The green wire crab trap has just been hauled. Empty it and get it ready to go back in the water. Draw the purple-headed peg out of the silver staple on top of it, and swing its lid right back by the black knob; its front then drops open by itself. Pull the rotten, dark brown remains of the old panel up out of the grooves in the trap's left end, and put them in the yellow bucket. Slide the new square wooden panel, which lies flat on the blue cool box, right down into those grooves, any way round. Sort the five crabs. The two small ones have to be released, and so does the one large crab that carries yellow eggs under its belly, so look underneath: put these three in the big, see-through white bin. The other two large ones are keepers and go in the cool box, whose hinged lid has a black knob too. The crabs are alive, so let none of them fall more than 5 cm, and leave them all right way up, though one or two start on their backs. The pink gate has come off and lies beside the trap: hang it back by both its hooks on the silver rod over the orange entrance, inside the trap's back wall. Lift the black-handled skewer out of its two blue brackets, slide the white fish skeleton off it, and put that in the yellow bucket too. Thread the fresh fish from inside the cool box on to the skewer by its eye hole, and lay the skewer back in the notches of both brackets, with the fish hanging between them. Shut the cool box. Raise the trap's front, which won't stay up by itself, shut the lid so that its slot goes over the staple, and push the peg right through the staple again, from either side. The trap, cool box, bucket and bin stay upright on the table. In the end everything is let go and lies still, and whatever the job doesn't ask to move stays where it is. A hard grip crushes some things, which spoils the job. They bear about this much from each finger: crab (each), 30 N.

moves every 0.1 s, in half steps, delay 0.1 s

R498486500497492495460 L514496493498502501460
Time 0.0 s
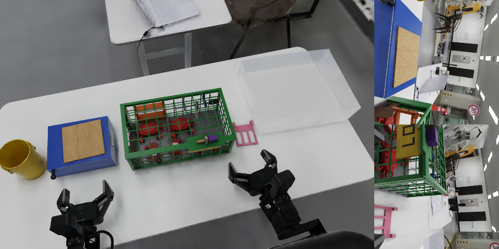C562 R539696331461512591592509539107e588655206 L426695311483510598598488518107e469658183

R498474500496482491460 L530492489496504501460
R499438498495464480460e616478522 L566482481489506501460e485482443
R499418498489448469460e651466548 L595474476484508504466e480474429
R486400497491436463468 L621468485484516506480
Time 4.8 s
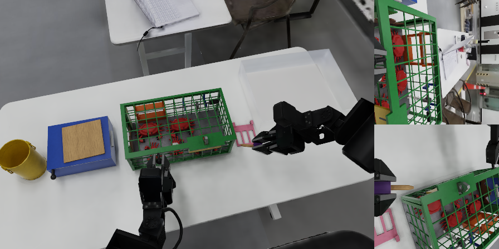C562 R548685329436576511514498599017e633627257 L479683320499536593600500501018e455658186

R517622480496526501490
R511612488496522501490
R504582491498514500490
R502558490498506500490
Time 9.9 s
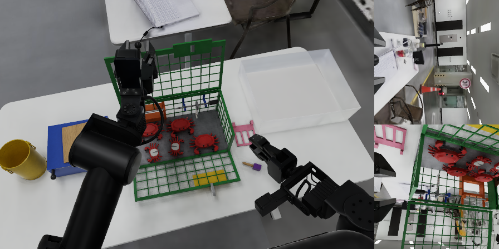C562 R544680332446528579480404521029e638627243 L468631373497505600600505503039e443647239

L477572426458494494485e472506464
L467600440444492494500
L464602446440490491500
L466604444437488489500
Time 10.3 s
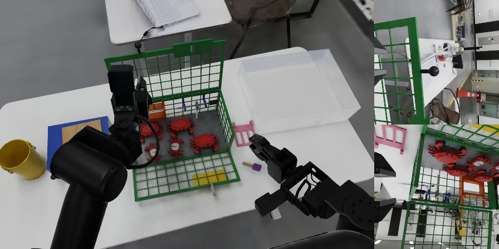C562 R544680332446528579480404521029e638627243 L464649359493539592600503506021e440649235

L466606446437488489500
L465604450437488487500e528484546
L467610457439488487500e515474549
L463614466443488490500
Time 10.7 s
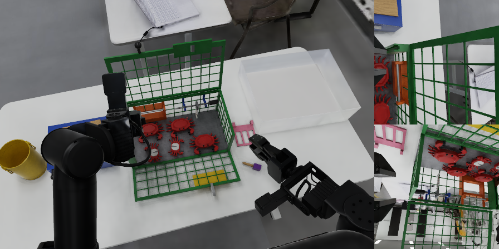C562 R544680332446528579480404521029e638627243 L457673346491578562599500514021e447647242

L478614490461492492500
L484610515477496494500
L486582517487500501500e464470520
L488550516e468476513
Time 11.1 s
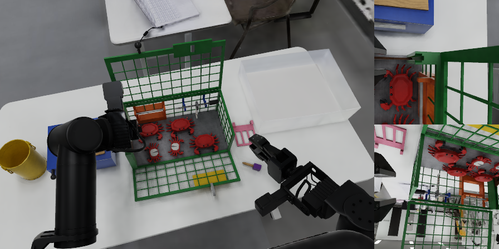C562 R544680332446528579480404521029e638627243 L454696346493591541598498519021e446642249

L490522508
L494508499
hold
hold
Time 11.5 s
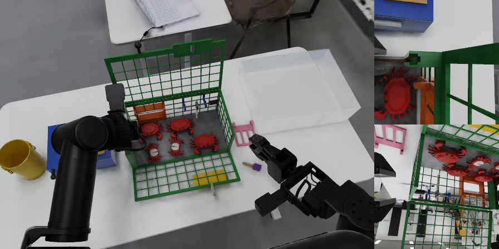C562 R544680332446528579480404521029e638627243 L452701347492591540598500519021e443639251

hold
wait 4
L498516508
L494532515
L492540517
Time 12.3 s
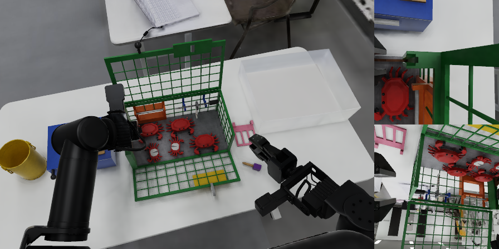C562 R544680332446528579480404521029e638627243 L452702348493591540598499519021e443638251

L492538517
L498522510500500502480
L501504502500500502480
L504498501502500500490e492498500
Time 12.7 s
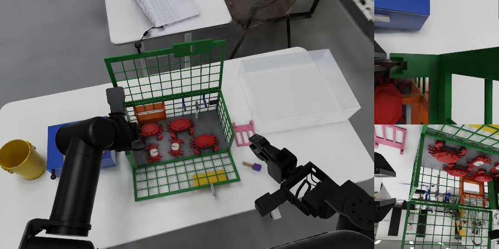C562 R544680332446528579480404521029e638627243 L451709351492591540598500519007e443636254

hold
hold
hold
hold
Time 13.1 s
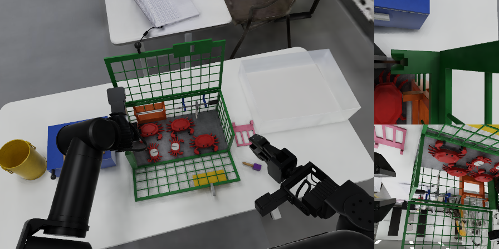C562 R544680332446528579480404521029e638627243 L451709351492591540598500519004e443636254

hold
hold
hold
hold
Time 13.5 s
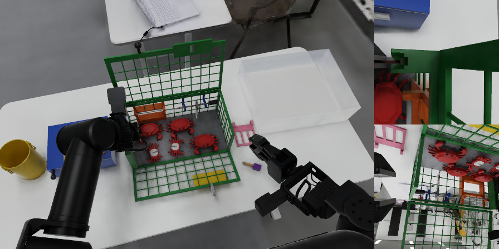C562 R544680332446528579480404521029e638627243 L451709351492591540598500519004e443636254

L498484500
L500466500
L500434502
L500410502
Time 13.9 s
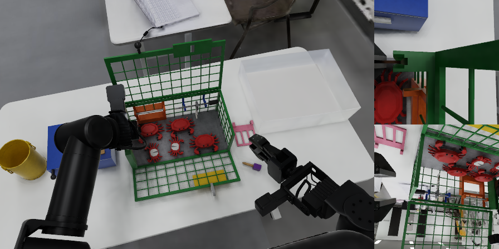C562 R544680332446528579480404521029e638627243 L451704350491591540598501519004e442636254

L499398506
L499396506e484474517
L498392508e481468518
L496390507
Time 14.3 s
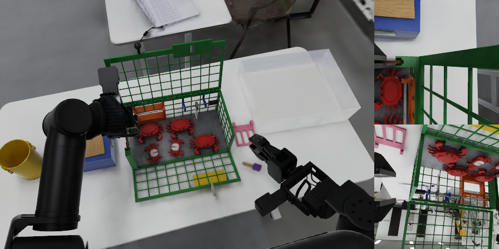C562 R544680332446528579480404521029e638627243 L451684350492592539598500519004e440633255

L483404502508498502497
L475418500516498504497
L449450490527498509497e439516448
L428472482534496512497e415526417
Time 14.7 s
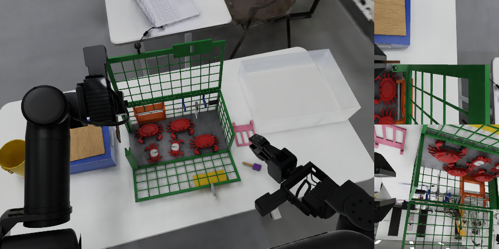C562 R544680332446528579480404521029e638627243 L447665350489587547598501520004e436631254

L397488468542494523497
L393486465550494523497
L385486457552492523497
L383486455553494526497
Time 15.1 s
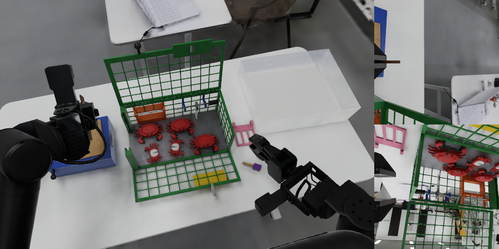C562 R544680332446528579480404521029e638627243 L426658347475563574596506527004e420637232

L386492453552494525497
L386496451550492523497
L386498453548492522497
L381502454548492522497
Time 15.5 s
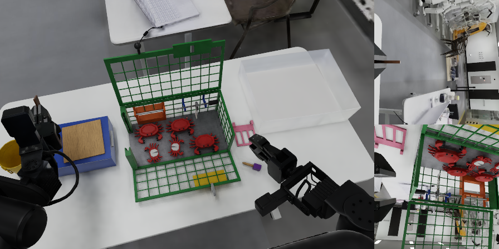C562 R544680332446528579480404521029e638627243 L402651341463521591593510536004e413638206

L381520458537494515497e530530468
L380538460524494510497e534532494
L404556470511494505497
L433574479
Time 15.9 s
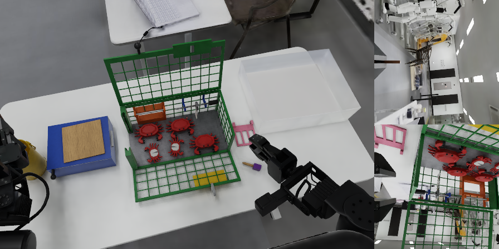C562 R544680332446528579480404521029e638627243 L379654333460493591591511540004e417643200

L473580491
L499584496
L513584499
L510582500
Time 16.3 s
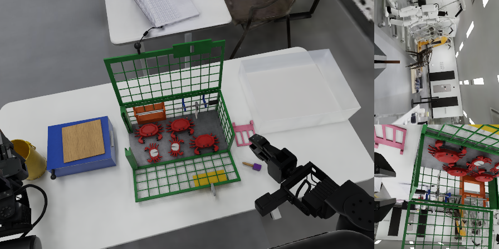C562 R544680332446528579480404521029e638627243 L374669331459492591590511542004e423647205

L510566502
L508550502
L504524501500498498514
L501510502500498498512
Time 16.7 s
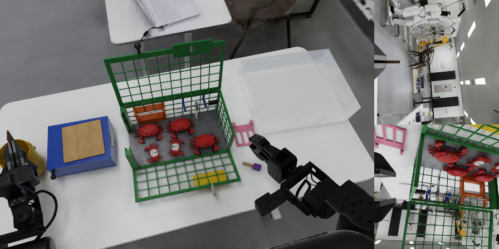C562 R544680332446528579480404521029e638627243 L375680331459492591590511542004e428650212

L501502502500500500509
hold
L504502501
L504502501
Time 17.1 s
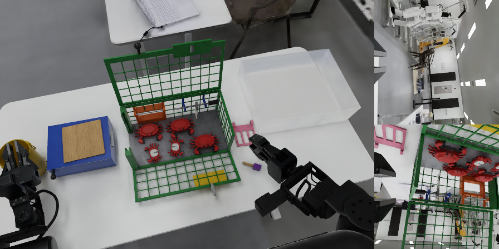C562 R544680332446528579480404521029e638627243 L375681331458492590590510543015e429650213

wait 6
L503486495
L505474489
L508458483496500499516
L514452483493500496516
